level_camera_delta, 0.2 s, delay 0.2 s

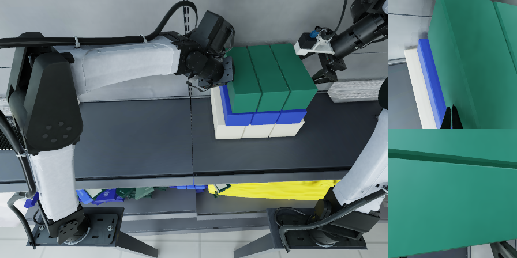R 331 365 487, -48 85 20, -2 -24 97, 91. L 95 385 473, 50 69 51, 86 -44 -25, 0. Camera 571, -1 80 59, 100 1 0

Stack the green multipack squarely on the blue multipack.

R484519486491497513501 L517501497502505498500
